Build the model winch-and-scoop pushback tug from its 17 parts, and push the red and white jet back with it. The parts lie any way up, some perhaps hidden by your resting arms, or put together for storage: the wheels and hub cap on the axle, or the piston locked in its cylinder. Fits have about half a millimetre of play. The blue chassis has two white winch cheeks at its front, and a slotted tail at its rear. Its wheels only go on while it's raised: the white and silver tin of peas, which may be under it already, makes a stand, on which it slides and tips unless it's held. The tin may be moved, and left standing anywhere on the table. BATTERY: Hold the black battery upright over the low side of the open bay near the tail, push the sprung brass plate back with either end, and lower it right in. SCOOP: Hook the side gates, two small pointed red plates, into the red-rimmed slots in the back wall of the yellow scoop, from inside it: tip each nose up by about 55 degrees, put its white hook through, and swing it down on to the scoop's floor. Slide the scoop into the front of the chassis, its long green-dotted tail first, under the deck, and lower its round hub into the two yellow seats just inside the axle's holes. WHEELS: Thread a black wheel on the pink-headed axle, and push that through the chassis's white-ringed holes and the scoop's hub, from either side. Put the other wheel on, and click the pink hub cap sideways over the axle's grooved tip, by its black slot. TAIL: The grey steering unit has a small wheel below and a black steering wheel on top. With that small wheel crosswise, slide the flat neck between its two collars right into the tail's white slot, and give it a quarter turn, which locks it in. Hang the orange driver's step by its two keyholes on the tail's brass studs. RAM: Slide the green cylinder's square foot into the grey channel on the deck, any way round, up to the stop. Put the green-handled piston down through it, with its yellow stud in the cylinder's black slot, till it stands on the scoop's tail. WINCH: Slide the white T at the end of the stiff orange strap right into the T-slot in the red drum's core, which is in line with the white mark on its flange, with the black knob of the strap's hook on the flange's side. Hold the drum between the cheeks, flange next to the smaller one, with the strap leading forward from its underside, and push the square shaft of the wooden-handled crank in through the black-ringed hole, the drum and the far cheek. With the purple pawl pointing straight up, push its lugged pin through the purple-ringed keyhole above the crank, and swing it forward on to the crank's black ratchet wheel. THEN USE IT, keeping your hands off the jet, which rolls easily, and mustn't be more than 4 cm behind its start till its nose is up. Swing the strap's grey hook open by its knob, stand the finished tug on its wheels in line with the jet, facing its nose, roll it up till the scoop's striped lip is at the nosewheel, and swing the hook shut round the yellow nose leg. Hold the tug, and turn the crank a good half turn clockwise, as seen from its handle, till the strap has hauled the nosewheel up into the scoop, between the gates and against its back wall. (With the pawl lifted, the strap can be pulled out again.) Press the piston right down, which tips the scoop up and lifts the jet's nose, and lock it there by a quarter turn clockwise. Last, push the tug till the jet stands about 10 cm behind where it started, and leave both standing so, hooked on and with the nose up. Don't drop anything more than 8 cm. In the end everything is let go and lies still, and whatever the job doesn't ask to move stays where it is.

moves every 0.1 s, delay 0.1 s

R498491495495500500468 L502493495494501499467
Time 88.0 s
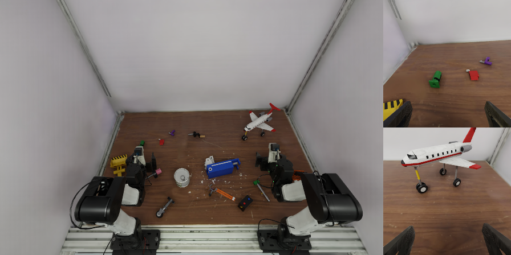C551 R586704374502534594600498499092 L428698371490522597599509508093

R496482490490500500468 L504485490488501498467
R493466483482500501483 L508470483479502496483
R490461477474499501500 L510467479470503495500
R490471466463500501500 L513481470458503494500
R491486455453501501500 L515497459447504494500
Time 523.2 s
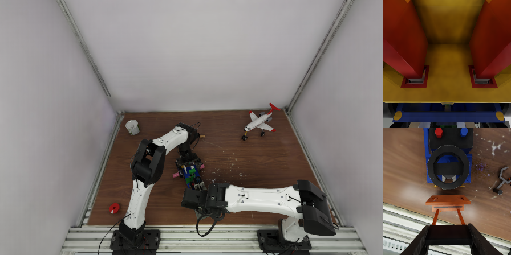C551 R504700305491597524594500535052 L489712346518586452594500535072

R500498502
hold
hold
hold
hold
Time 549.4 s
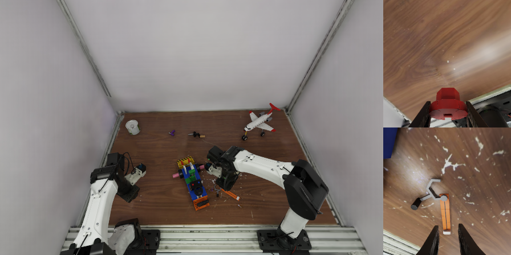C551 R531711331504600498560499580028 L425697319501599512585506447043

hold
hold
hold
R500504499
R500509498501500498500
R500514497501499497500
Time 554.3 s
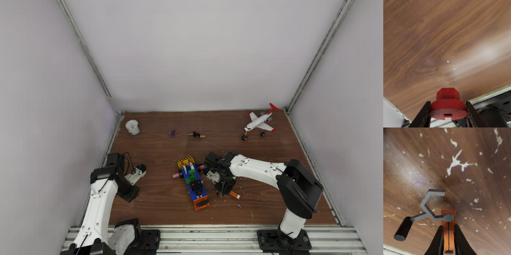C551 R531716330510600500558494582016 L425697319501599512585506447043

hold
R499493506503502502500 L500488500
R498484512506505503500 L500475499
R495470522511508506500 L505459501502501500490
R493459530515511508500 L510452501503503499490
R493453535517513510500 L528461504508508495490
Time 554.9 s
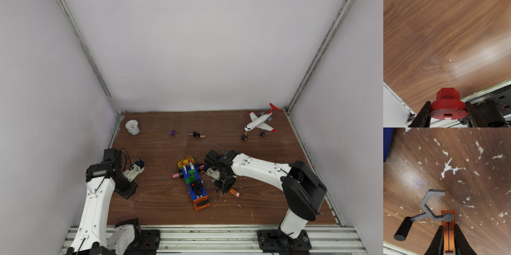C551 R530710333506600506561491579016 L425688321500599515584508447043

R494453536518513509500 L543472507512512492490
R494454536518514509500 L558485512518515489490
R494455536518514509500 L564487519524516486490
R494454538518514509500 L567488528528516485490
R494452539519514509500 L568490533529516484490
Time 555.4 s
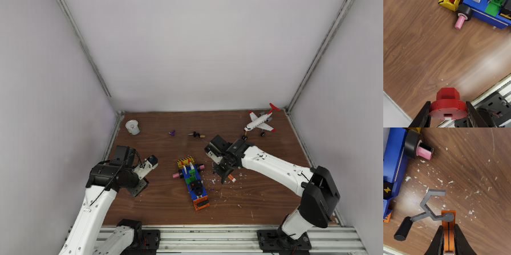C551 R527692346496596528573484566016 L444677324514593533570514430043

R493450540519515510500 L570487539531516483490
R493450540520515510500 L570483542533515482490
R493449541520515511500 L570478544535515482490
R493449542520515511500 L571474545537516481490
R492449543521515511500 L573471546538516480490
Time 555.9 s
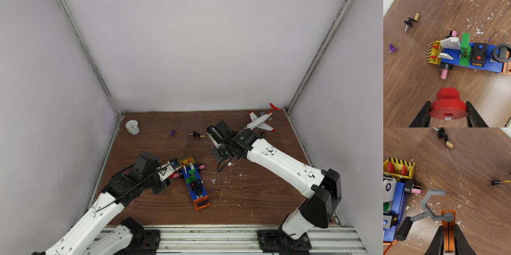C551 R524671360492586551586480548016 L472677333544573553550529418044

R491450544521515511500 L574468545539518480490
R490461540518513510500 L576464543540519480490
R491470537515512508500 L577460540541520479490
R493484528511509506500 L577455535542522477490
R494492521508506504500 L577451531542523476490
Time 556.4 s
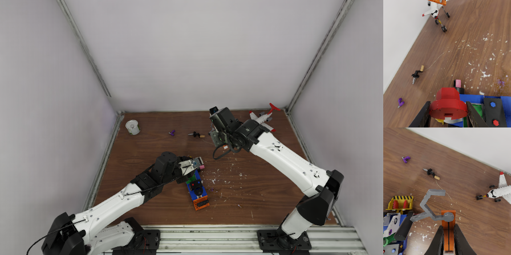C551 R522656370491574566592482533016 L496678347564550559537548420044

R495497516505504503500 L565451524539521477490
R494498514504503503500 L555450516535519479490
R494499514504502503500 L536445508528513481490
R494498513504502503500 L522445503522509484490
R494498512504502502500 L511455498516505487490
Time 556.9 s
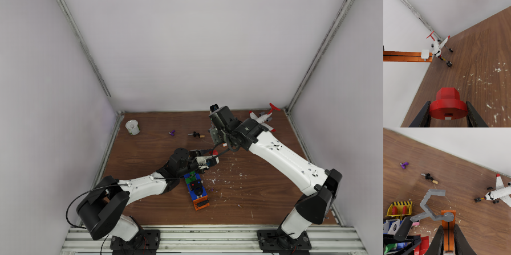C551 R522655372492572569594482530016 L517674356582521553529565430044

R495498508503501502500 L506468498512503491490
R497497505 L504475498509502493490
R499497502 L504479498508502494490
R500498500 L503482498506501495490
L502485499505501496490
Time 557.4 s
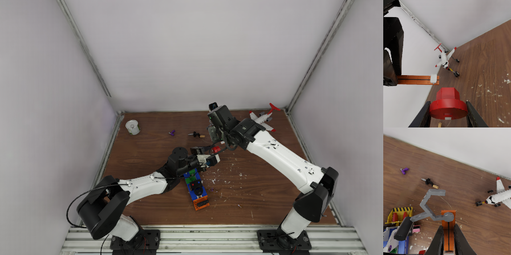C551 R520655375491570571594483528016 L518669356584513552530569434043

L501490500503500497490
L500493500
L500496501
L499499501
hold
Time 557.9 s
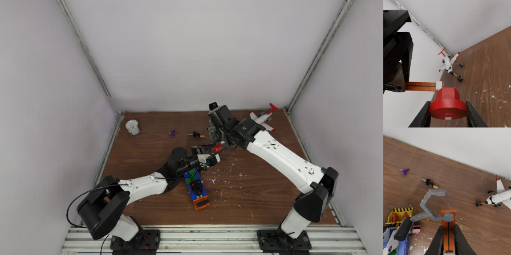C551 R520655375491570571594483528016 L519666356585509552532570436043

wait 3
R501502496499499500500
R500504494498498500500
R500505493497498500500
R500507491496497501500
R500509490496497501500
R500509489496497501500
R500506492497497501500
R499503494497498501500
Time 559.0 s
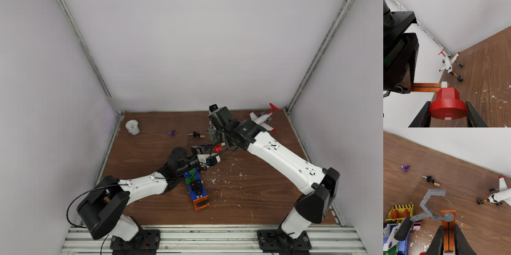C551 R521656373490572569594484530016 L519666356585508552532570436043

R499502495498498501500
R500502495
R500502496
R501502496
R501502497
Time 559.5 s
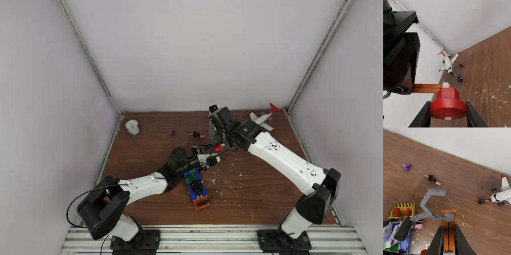C551 R520657372488572568594485532016 L519666356585508552532570436043

R501502498
R501502499
hold
hold
hold
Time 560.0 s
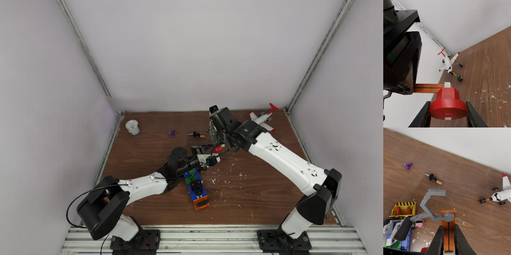C551 R520657372488573567594486532016 L519666356585509552532570436043

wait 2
R499500500499500500500
R499500500498499501500
R498500501496498501500
R496500502495497502500
R494499502496497502500
R492503502495497501500
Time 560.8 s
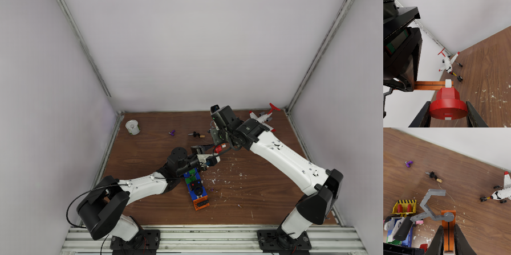C551 R521656371486575565594489533016 L519666356585509552532570436043

R492507502495497500500
R492508503496498500500
R493507503
R494505503
R494505503
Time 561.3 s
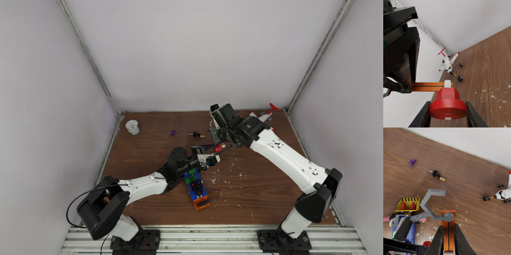C551 R521656371484577562593491535016 L519666356585509552532570436043

R494504504
R494504504
R495504503
R497502501
hold
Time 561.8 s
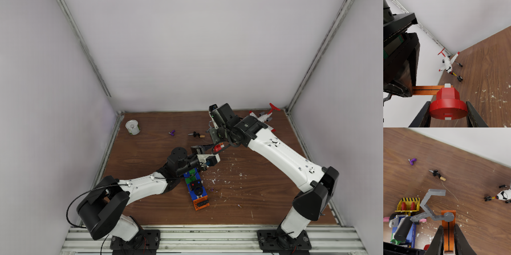C551 R519658372484578561593490536016 L519666356585509552532570436043

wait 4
R500501500
R500502500
R500502500
R499502500
R499503500501500500500
R499503500
R500503500
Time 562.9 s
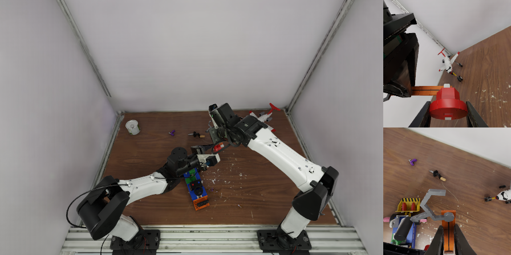C551 R519658372484577561593491536016 L519666356585509552532570436043

R500502500
hold
hold
hold
R500498500
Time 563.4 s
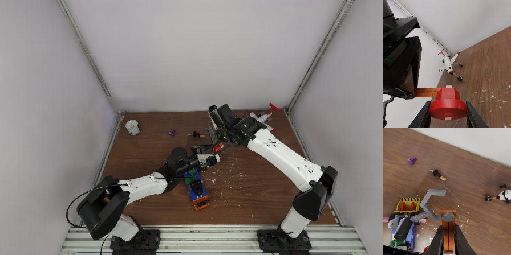C551 R519659372484578561593490536016 L519666356585509552532570436043

R500497499
R501497499
R501497499
R501496499
R501496499
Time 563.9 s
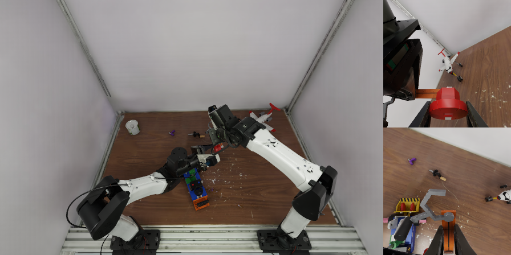C551 R519659372485577562593490536016 L519666356585509552532570436043

R501496499
R501497499
hold
hold
hold
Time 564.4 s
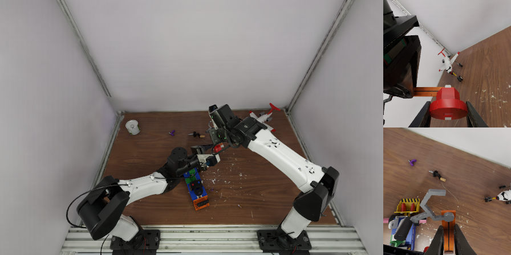C551 R519658372484577562593490536016 L519666356585509552532570436043

hold
R499501500
hold
R498501499
R498500499
R498500499
R498500500
R498500500
R498500500
R498500499
R498500499
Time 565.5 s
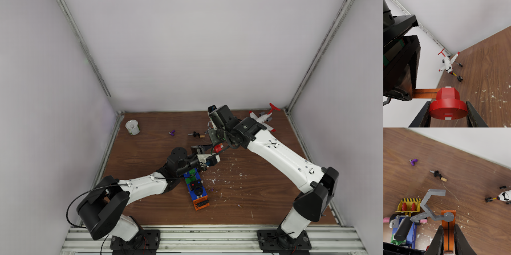C551 R518658371484577562593490536016 L519666356585509552532570436043

R498500500
R498500500
R498500500
R497500500
R498500500
R498500500
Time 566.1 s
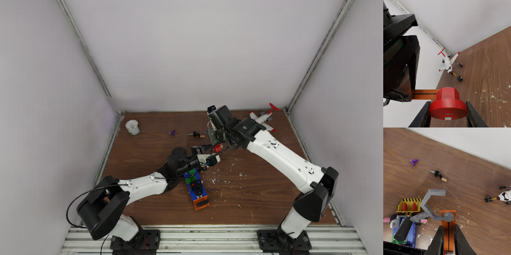C551 R518658371484576563593490536016 L519666356585509552532570436043

hold
hold
R499502501
R498503501
R498504501 L500502500
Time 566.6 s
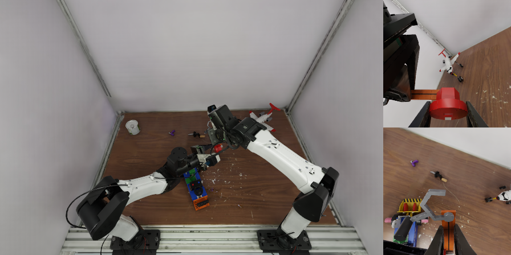C551 R518657371484576563593490536016 L519665356585508552532570436043

R499504500 L501502500
R499504500 L500502500
R500503500 L500502500
R500503500 L500502500
R500502500 L500502500
R500503500
R499502500 L500502500
R498501499
R497501499
R496499498500499500500
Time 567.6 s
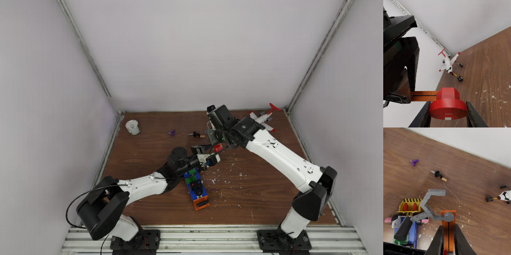C551 R517658371484577562593490536016 L519665356585509552532570436043

R495498498
R495497498
R494497498
R495497498
R495497498
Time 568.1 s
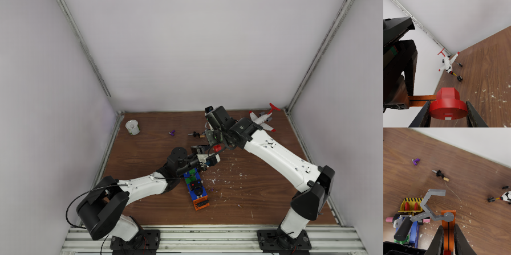C551 R515658370484577562592490537016 L519666356585509552532570436043

R496496498
R497496498
R497496498
R497496498
R497497498
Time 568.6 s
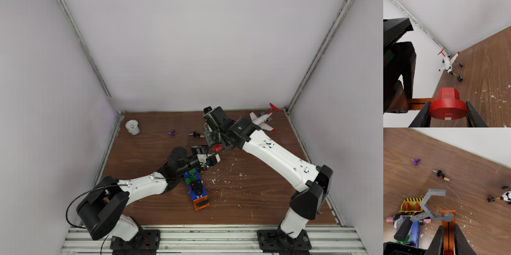C551 R515658370485577562593489536016 L519666356585509552532570436043

R497497498
R497497498
R497497498
R497498499
L500502500
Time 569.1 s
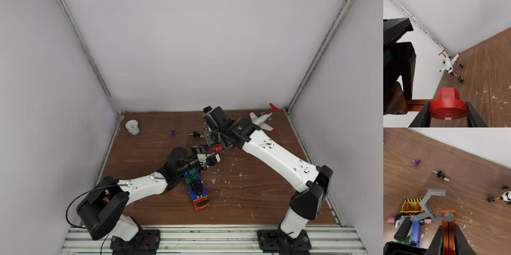C551 R514658370485576563593489536016 L519665356585508552533570436043

L500503500
L500503500
L500502500
L500502500
L500502499
L500502500
R499500500500499500514 L500502500
R499500500500499500509 L500502500
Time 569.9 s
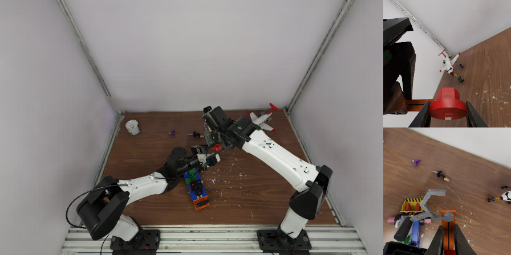C551 R514658369484577562593490536018 L519665356585508552533570436043

L500502500
R503499503
R503499503
R503499502
R503499502
R503499502
R503499502
R502499501
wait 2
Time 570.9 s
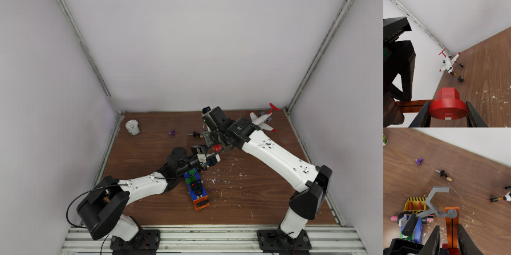C551 R513658369483577561592491538025 L519665356585508552533570436043

hold
hold
hold
R503493495
R504486489
R511473479
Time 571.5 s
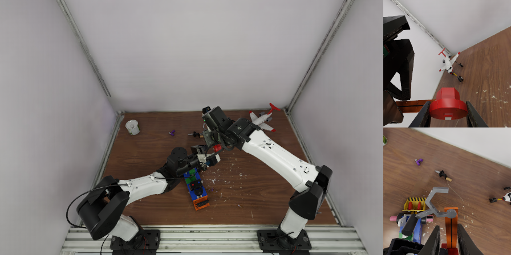C551 R513657369483577562592490537025 L519666356585508552532570436043

R519463471
R531453464498500500507
R542446460498500501507
R542460469498496501505
R538480478497492500500
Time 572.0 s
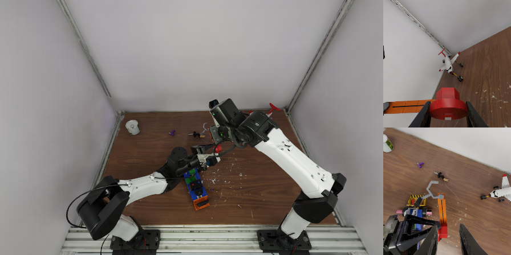C551 R520640362482575564592491538031 L519666356585509552532570436043

R520517500496483500500 L499492499
R501544517495476501500 L498484499498500499490
R483560532496469503500 L488483499493500498490
R470556542500464508500 L479478498489501495490
R464550546503462512500 L467486497482502492490
